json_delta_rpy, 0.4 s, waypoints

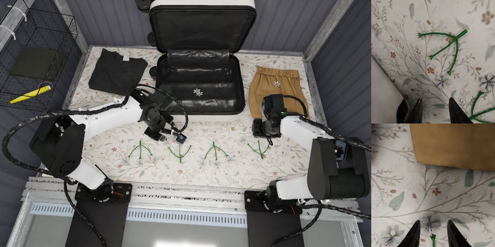R 278 -283 34, 33 -1 -94, -1 -100 1, 34. L 216 92 82, 4 -26 -96, -85 49 -17, 34. Camera -144 1 862, 47 2 -88, 6 -100 0

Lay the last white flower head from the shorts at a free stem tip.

{"right": {"position": {"x": 67.8, "y": -27.0, "z": 33.7}, "rotation": {"roll": 0.4, "pitch": 0.4, "yaw": 0.5}}, "left": {"position": {"x": 30.7, "y": -10.6, "z": 78.1}, "rotation": {"roll": -4.3, "pitch": 7.1, "yaw": 29.8}, "grip": 0.37}}
